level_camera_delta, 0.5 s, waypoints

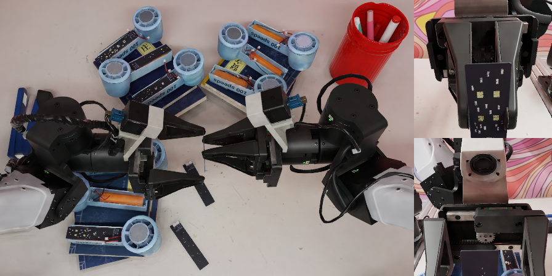R 12 499 231, -100 3 -3, -3 6 100, 18. L -11 526 232, 100 3 -1, 0 -3 -100, 74. Camera 711, 1 90 44, 100 -1 0

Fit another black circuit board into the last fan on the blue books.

R497488505505501503482 L501492503502498498499
